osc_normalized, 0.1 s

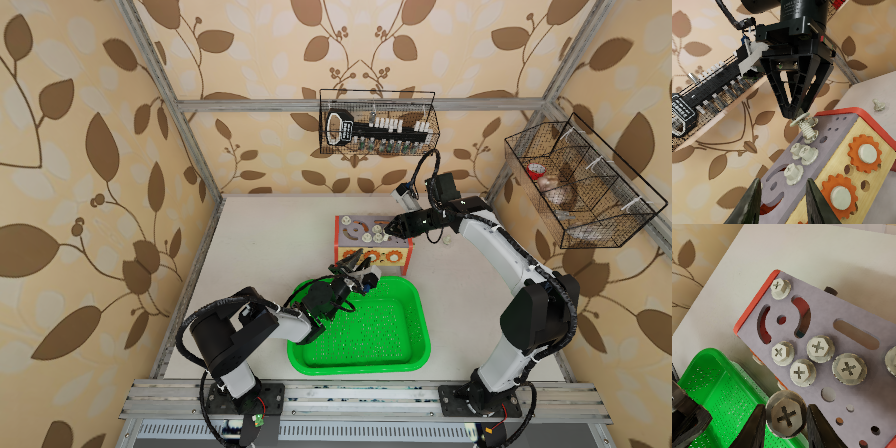R 398 -92 228, 29 67 -68, 57 -69 -44, 30. L 313 -8 214, 80 -58 15, -34 -64 -68, 33. Camera -112 57 875, 63 2 -77, 1 -100 -1

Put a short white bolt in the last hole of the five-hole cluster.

[0.007, -0.014, 0.007, -0.057, -0.088, -0.022, 1.00, 0.000, 0.000, 0.000, 0.000, 0.000, 0.000, 0.28]
